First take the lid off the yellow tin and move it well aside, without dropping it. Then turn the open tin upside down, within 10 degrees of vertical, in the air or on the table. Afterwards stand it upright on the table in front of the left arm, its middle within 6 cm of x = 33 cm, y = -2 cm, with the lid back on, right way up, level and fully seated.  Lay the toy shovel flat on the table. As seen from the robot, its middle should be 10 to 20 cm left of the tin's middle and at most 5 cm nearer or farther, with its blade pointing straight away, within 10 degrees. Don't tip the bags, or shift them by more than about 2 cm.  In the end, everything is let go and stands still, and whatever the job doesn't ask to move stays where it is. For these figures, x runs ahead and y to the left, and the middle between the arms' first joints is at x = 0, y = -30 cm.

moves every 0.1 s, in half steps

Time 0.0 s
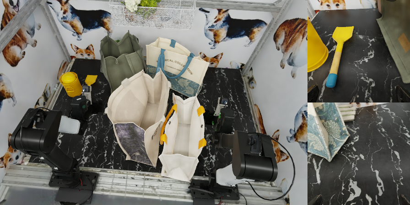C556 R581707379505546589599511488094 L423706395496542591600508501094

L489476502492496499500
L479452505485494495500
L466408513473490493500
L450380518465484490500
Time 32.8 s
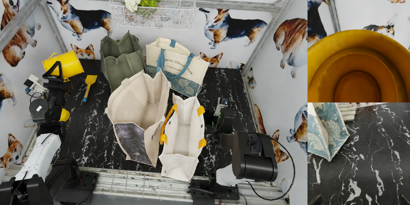C556 R581707379505546589599511488094 L417632378510466593512407465088

L516570503480500558500
L516570503480500558500
L516572503482500560500
L513572504482500560500
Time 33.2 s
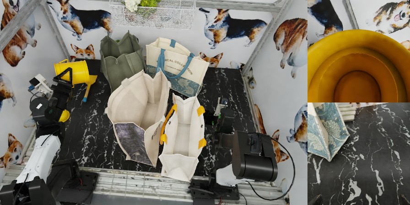C556 R581707379505546589599511488094 L422642379522482596534409475088

L512572504484498560500
L509574506484498560500
L509572506486498561500
L507570505486500563500
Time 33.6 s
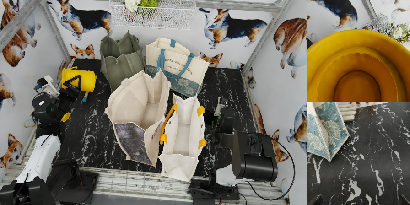C556 R581707379505546589599511488094 L424654380527499596555418484088

L509570506486502563500
L509572508488502563500
L507568509490502563500
L504566511492500563500
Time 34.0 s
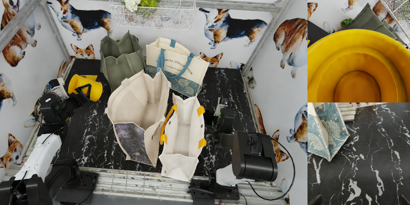C556 R581707379505546589599511488094 L428665379532515594571431487088

L498566512492498563500
L494566511491498565500
L488568512493496566500
L486568514493496566500
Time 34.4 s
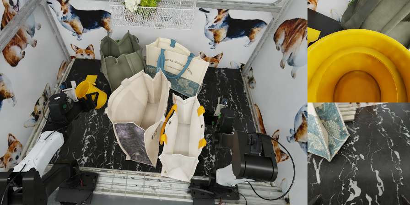C556 R581707379505546589599511488094 L431677379531532590586451488088

L486570514495498566500
L482576511495498566500
L480580511495498566500
L476558508498494550500
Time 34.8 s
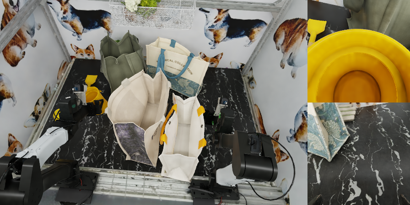C556 R581707379505546589599511488094 L433692380523549584597478486088

L476550510503494541500
L476536512509494532500
L478540511510494528500
L480534511510494524500
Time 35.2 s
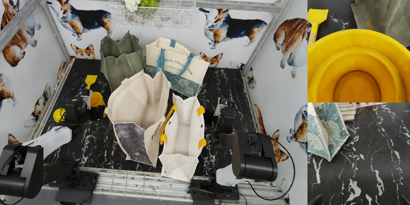C556 R581707379505546589599511488094 L433701379518555582598490486088

L482520513513494522500
L483502515515494517500
L483498515516494513500
L484500514514494510500
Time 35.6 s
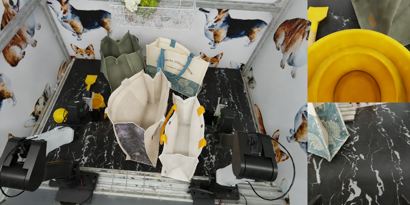C556 R581707379505546589599511488094 L432704380516555582599494485088

L484508512513494510500
L485510508511494510500
L485510508511494508500
L484506510513494508500
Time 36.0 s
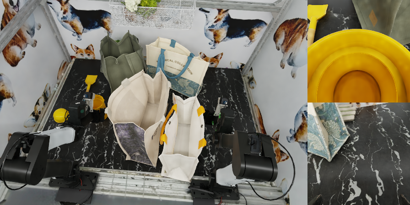C556 R581707379505546589599511488094 L432707380516554582599495485088

L485502508511494508500
L483502503509492508500
L484502501507492509500
L484502501507492509500
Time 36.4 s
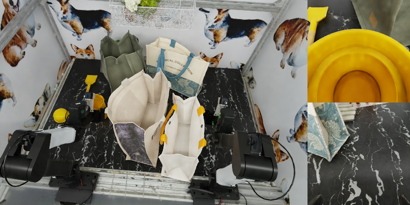C556 R581707379505546589599511488094 L433707381515553583599495485088

L484502501507492507500
L484502501507494507500
L484502501507494507500
L484502501507494507500
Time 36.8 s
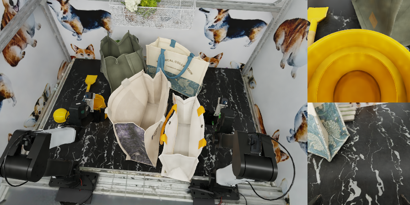C556 R581707379505546589599511488094 L433707381515553583599496485088

L484502501505494507500
L484502501505494507500
L484502501505494507500
L484502501505494507500
L484502499505494507500
L484502501505494507500
L486502502505494507500
L486502502505494507500
L484502501505494507500
L484502501505494507500
L484502501505494507500
L486502500505494507500
L484502501505494507500
L484502501505494507500
L484502501505494507500
L486502500505494507500
L486502500505494507500
L486502500505494507500
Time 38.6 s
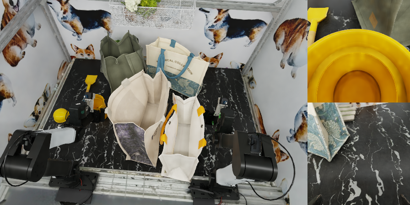C556 R581707379505546589599511488094 L432707381515553584599496485088

L486502502505494507514
L486502502505494507506
L486502502505494507505
L486504500503494507500
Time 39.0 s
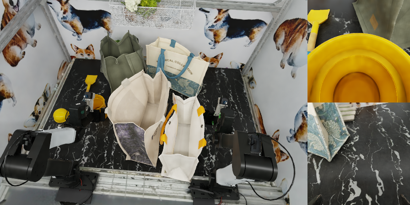C556 R581707379505546589599511488094 L432706381514552584599496485093

L486506498501494506500
L486508498501494506500
L484506485499496506500
L484504473497496506500
L482502459495496507500
L484502449491496507500
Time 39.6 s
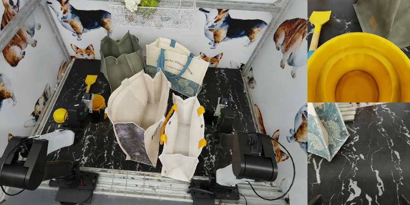C556 R581707379505546589599511488094 L432705379514551585599497486093

L482504436487496508500
L477510427480496509500
L474502425474494510500
L472498424468494509500
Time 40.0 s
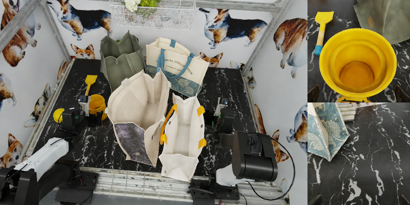C556 R581707379505546589599511488094 L431699370514553584599497485093

L470478438464492510500
L465454452464490510500
L451448468462488510500
L437452475458488509500
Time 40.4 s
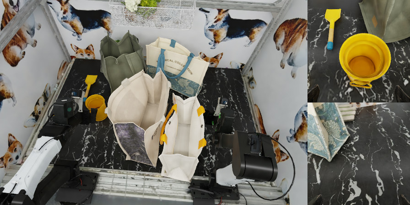C556 R581707379505546589599511488094 L426686367509561579600498491093

L426478484459480505500
L429500490459474501500
L426522494464472500500
L417522501470470499500
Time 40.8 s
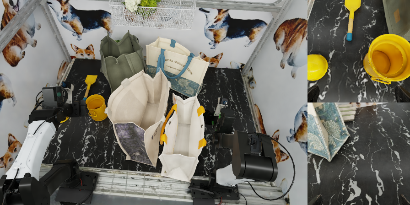C556 R581707379505546589599511488094 L414684368499575567600497505093

L420512507480472501500
L419506513482472499500
L418504517484474499500
L420502517484474501500
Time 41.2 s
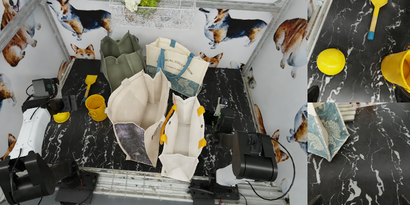C556 R581707379505546589599511488094 L401685371490581558598496522093

L418508517482472501500
L417510515480468501500
L428512508484472501500
L432532505486474502500
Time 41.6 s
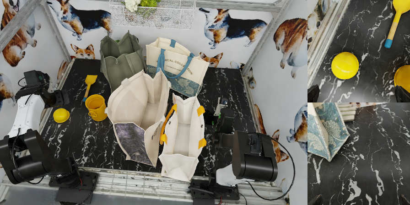C556 R581707379505546589599511488094 L391686375485585551594496533093

L438550506488478502500
L444550507489480502500
L454554511495486505500
L466550509499490506500
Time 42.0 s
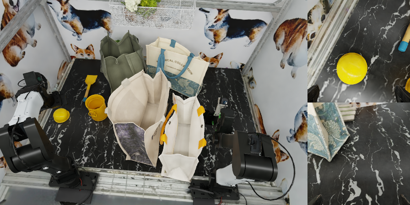C556 R581707379505546589599511488094 L385693376484587546592497539093

L473556504499492506500
L478558500497492506500
L478550498499494506500
L478540500499494506500
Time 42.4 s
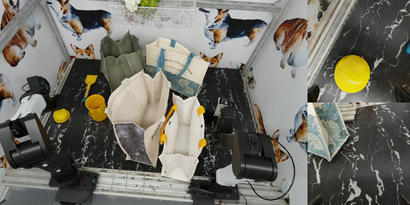C556 R581707379505546589599511488094 L385700377484588545592497539093

L480534499499494506500
L482532497497494506500
L483534493497494506500
L483534493495494503500
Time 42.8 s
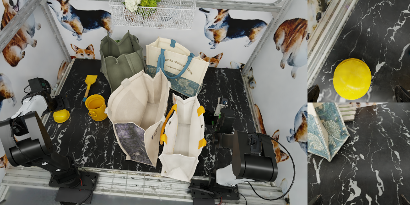C556 R581707379505546589599511488094 L384703378483587547592497539093

L485536491495494503500
L485530491495494503500
L486524490495494503500
L486520490495494503500
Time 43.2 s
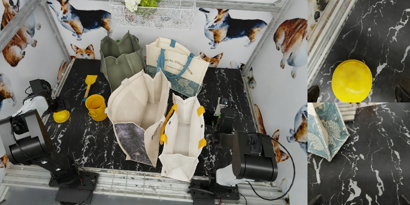C556 R581707379505546589599511488094 L384705379483587547592497539093

L486518488495494503500
L486518486495494503500
L488520486493494503500
L488520486493494503500
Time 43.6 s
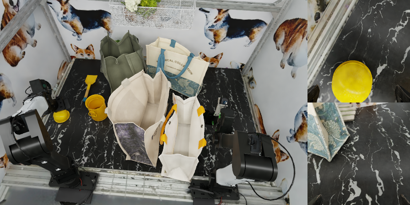C556 R581707379505546589599511488094 L383705379483586547592497539093

L488518486493494503500
L488518486493494503500
L486518486493494503500
L486518486493494503500
L488518486493494503500
L488518486493494503500
L486518486493494503500
L488518486493494503500
L488518486493494503500
L486518486493494503500
L486518486493494503500
L488518486493494503500
L488518486493494503500
L488518486493494503500
L488518486493494503500
L488518486493494503500
L488518486493494503500
L489512490496496501500
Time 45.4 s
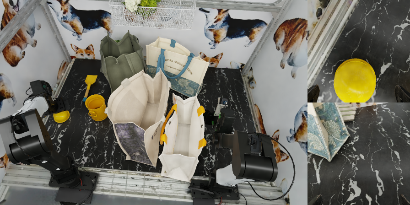C556 R581707379505546589599511488094 L382707378481587545591499541093

L493506495
L496502497
L496514497500498502494
L497526495500498502494
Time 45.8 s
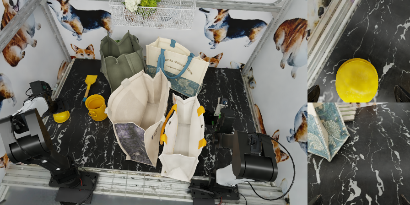C556 R581707379505546589599511488094 L382707377481587545591499542091

L495532495500500500490
L494526499500500500493
L493518503
L497514506
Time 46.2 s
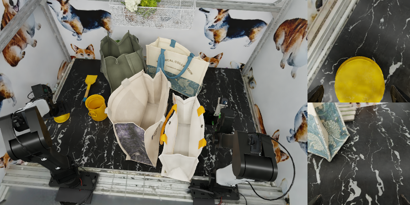C556 R581707379505546589599511488094 L381713376480588543590499543082

L499516504
L499518504
L499518504
L499512504
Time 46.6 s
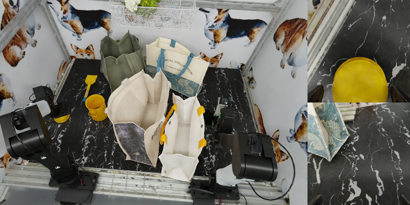C556 R581707379505546589599511488094 L381716376480588543590499543082

L500506502
hold
hold
hold
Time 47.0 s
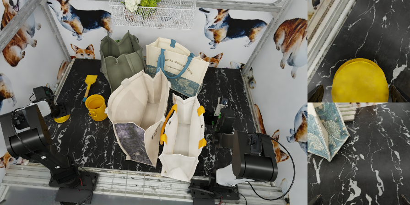C556 R581707379505546589599511488094 L381716377480587544590499543082

hold
L500500500500502500495
L500500500500502500495
L500498500500500500493
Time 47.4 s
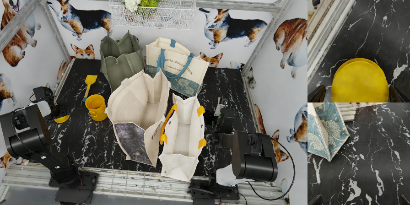C556 R581707379505546589599511488094 L381716377480587544590499543077

L500498500500502500493
L500500500500502500493
L500500500500502500493
L500500500500502500493
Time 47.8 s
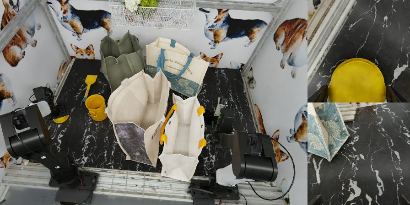C556 R581707379505546589599511488094 L381716376480587544590499543070

L502500500500502500495
L502500500500502500495
L500500500500502502506
L500500500
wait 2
L504474501500506500500
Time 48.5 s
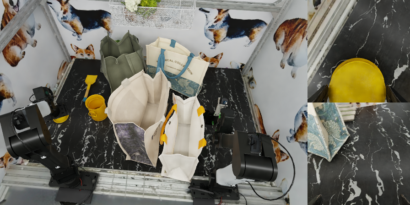C556 R581707379505546589599511488094 L381716377480587544590500543070

L506448501500512500500
L510408502500520500500
L509368506504524501500
L513346508504530501500
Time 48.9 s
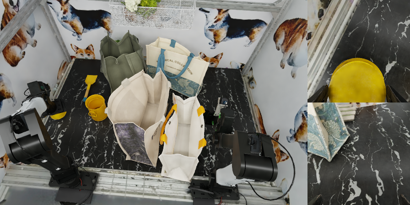C556 R581707379505546589599511488094 L381704378482587546593501536070

L522348500500532498500
L552370490495536495500
L578386484491538494500
L600420482491536494500
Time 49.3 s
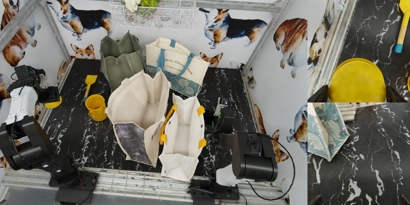C556 R581707379505546589599511488094 L385683380488586550598502521070

L612442486493534495500
L609462488495530495500
L603468493497524495500
L597464500501520496500
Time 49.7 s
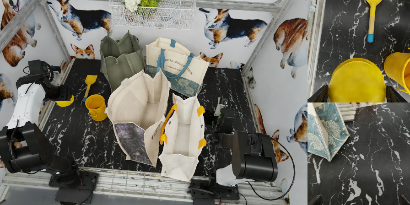C556 R581707379505546589599511488094 L402680379498588547600500503070

L593462501505518497500
L589462502504516499500
L589464502506516499500
L586466504506516499500
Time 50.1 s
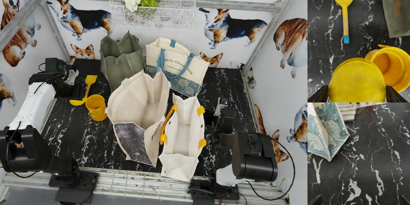C556 R581707379505546589599511488094 L417679380506589546599499490070

L576480504506510499500
L560488504506504499500
L548494506506500499500
L537498506506496499500
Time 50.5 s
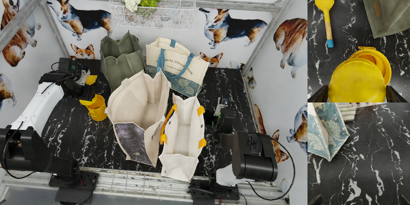C556 R581707379505546589599511488094 L428679380509588546599499483070

L530500505504496501500
L519504505504494501500
L513506504504494499500
L510512504502494498500
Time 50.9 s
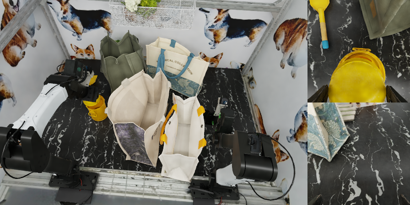C556 R581707379505546589599511488094 L431681380508588547599499483070

L510510504
L511508506
L511508506
L510506504
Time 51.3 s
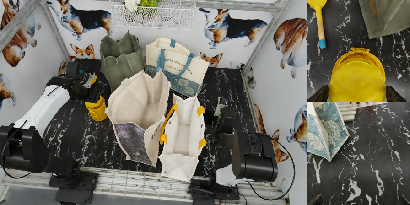C556 R581707379505546589599511488094 L432684380508588547599499484070

L507500505
L505496505
L505496505
L506496503
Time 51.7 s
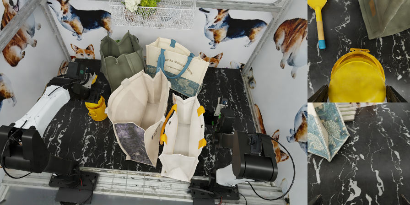C556 R581707379505546589599511488094 L432684381508588547599499485070

L506496503
L504498503
L504498503
L504498503
L504498501
L504498501
L504498501
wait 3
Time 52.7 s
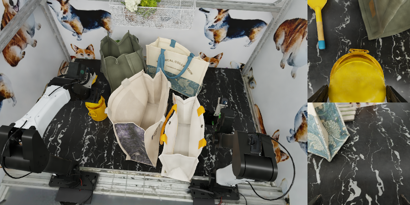C556 R581707379505546589599511488094 L433684381508588548599499485070

hold
hold
L499508504
L499518506
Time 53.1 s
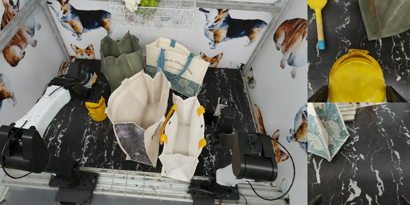C556 R581707379505546589599511488094 L433684381508587548599499485070

L499530506
L499534504
L499522504
L499514506
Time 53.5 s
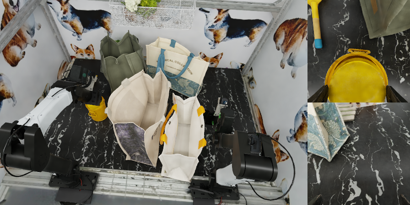C556 R581707379505546589599511488094 L433689381508588547599499485070

L499514504
L499518504
L500516502
L500514502
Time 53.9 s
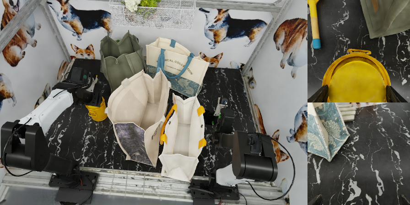C556 R581707379505546589599511488094 L433691381508588547599499485070

L500514502
L500512502
L500508502502500500514
L500502502502500500509
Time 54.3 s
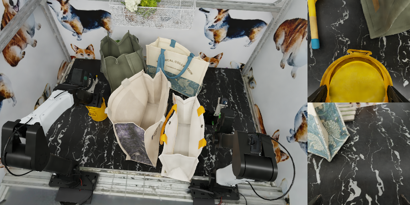C556 R581707379505546589599511488094 L433693381508587548599499486077

L500502502502500500505
hold
hold
hold
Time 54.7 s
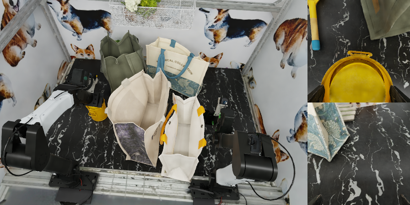C556 R581707379505546589599511488094 L433693382508587549599499486080

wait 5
L498478498
L498454498
L484418510498500500495
L469388527502500500495
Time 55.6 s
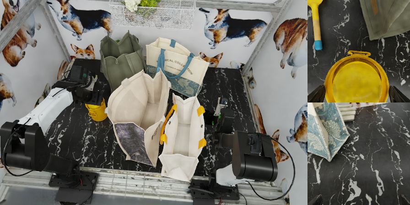C556 R581707379505546589599511488094 L432686383507587549599499486077

L450414543502498500493
L436466542496496501493
L433510538490498500493
L455516527490502498493
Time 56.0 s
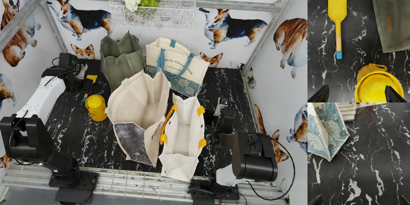C556 R581707379505546589599511488094 L422681391503587549600501492067

L459504540498502498493
L459496554505502497493
L448500569507500497493
L458498556506500499493
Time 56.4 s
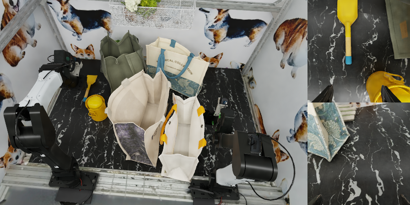C556 R581707379505546589599511488094 L415683396503588547600500494059

L474506563508502499493
L484512570509502497493
L482522586511498498493
L482516570509498497493
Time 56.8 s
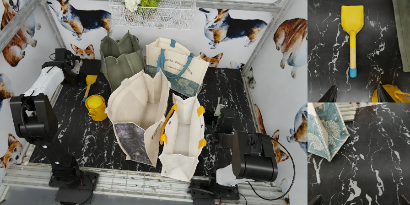C556 R581707379505546589599511488094 L412688405502588547600500495049

L487520569511496498493
L488520573511494498493
L488530587512492498500
L491524569510494500500
